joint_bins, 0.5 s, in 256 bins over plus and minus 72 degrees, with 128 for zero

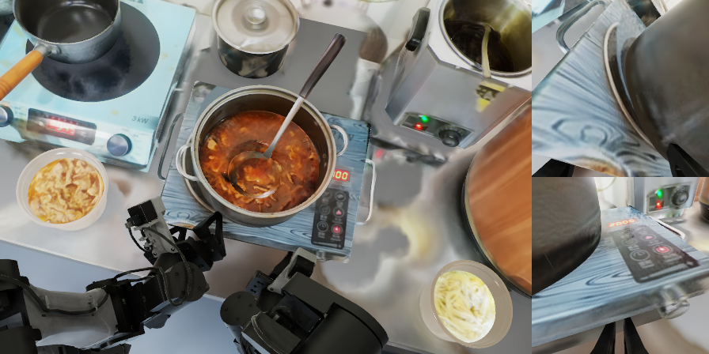R joints 59 113 8 69 66 39, 247 -107 39, 95 -19 -25, -22 -97 -10, 10. L joints -56 79 8 39 -42 -73, 251 70 71, 91 -14 -40, 19 -70 69, 82. Camera 11 6 872, 41 -4 -91, 21 -97 13

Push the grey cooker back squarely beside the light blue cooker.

141 99 127 78 129 161 57 122 117 129 108 138 150 196
